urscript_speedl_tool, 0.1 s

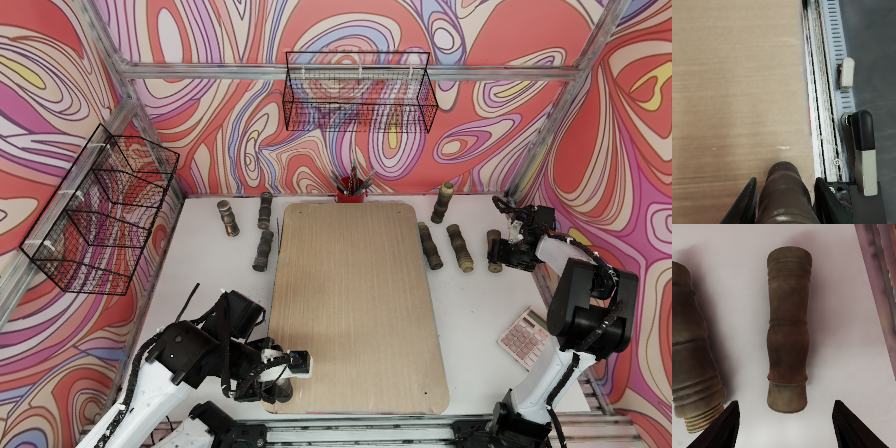R 476 829 551, 2 90 44, 97 9 -23, 67. L -93 708 187, 58 82 -4, -4 -2 -100, 38. Camera 894, 0 78 63, 100 -1 0

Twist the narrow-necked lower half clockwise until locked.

speedl(in_tool([0.000, 0.000, 0.000, 0.00, 0.00, 0.00]), a=5) # right
rq_move(68) # right
speedl(in_tool([-0.002, 0.000, 0.004, 0.00, 0.00, 0.00]), a=5) # left
rq_move(153) # left
